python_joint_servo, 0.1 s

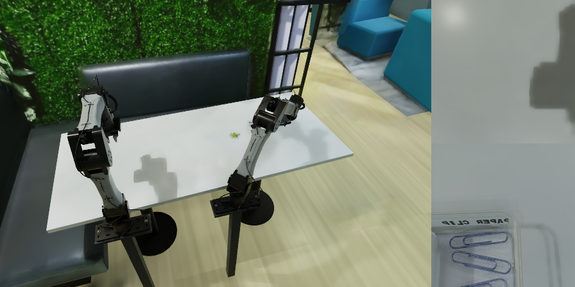R joints -50 130 98 -30 -34 -42, 412 -571 53, 67 7 -74, 4 -100 -6, 27. L joints -1 88 90 -83 0 -1, 293 225 210, 16 -1 -99, 0 -100 1, 27. Camera -618 23 963, 71 -19 -68, -25 -97 0
right.servo_j([-0.871, 2.267, 1.705, -0.530, -0.595, -0.738])
right.gripper.move(0.027)
left.servo_j([-0.019, 1.536, 1.567, -1.440, 0.005, -0.017])
left.gripper.move(0.027)

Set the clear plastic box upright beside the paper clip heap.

right.servo_j([-0.879, 2.126, 1.808, -0.767, -0.534, -0.785])
right.gripper.move(0.028)
left.gripper.move(0.028)
